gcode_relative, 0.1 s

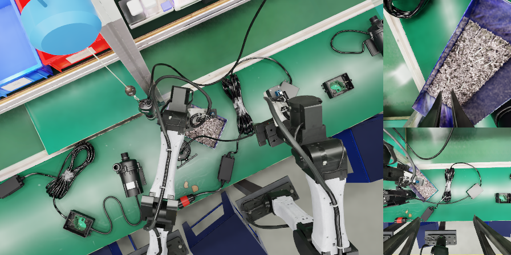R 278 -281 313, 45 0 -89, -3 -100 -1, 92. L 420 -92 71, 9 -26 -96, -94 31 -17, 15. Camera 286 -40 1087, 9 -4 -100, -43 -90 0

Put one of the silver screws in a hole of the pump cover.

T2 G91 G1 X-0.4 Y0.2 Z0.0 A0.0 B0.0 C0.0 S14.0
